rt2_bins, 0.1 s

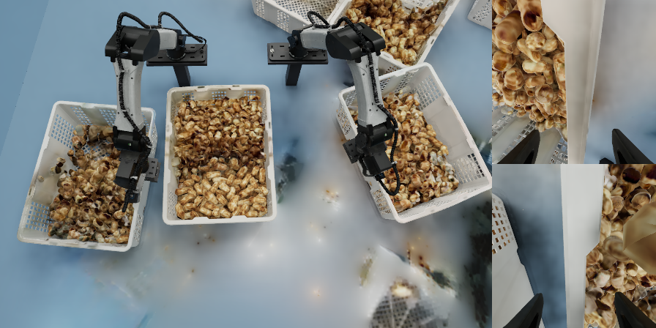R 434 -313 154, 14 -16 -98, -11 -98 14, 69. L 349 412 165, -21 29 -93, 32 -88 -35, 70. Camera 760 9 1292, -31 1 -95, 2 100 1

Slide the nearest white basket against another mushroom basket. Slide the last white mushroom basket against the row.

0 128 127 128 127 127 128 75 128 128 128 128 128 128 75
